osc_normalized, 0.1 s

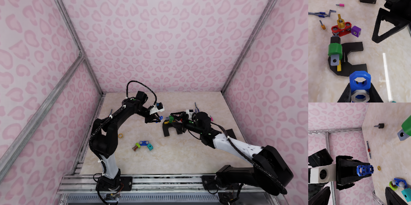R 306 -47 207, 55 80 -24, -19 -16 -97, 77. L 332 42 169, -5 -77 -64, -99 -3 10, 24. Camera -133 67 872, 66 0 -75, -1 -100 -1

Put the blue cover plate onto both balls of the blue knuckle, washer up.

[-0.010, -0.012, -0.001, -0.040, 0.015, 0.002, -0.63, -0.028, 0.015, -0.038, 0.054, 0.007, 0.002, 1.00]
